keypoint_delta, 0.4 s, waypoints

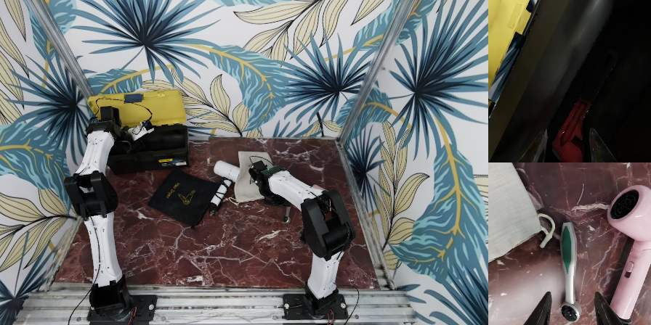R 176 817 458, 47 85 22, 88 -42 -23, 38. L -433 764 705, 18 82 54, 61 34 -72, 40. Camera 886, 2 78 62, 100 -2 0

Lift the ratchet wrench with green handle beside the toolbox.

R500500500496501501504497499 L503434468506490519500478520
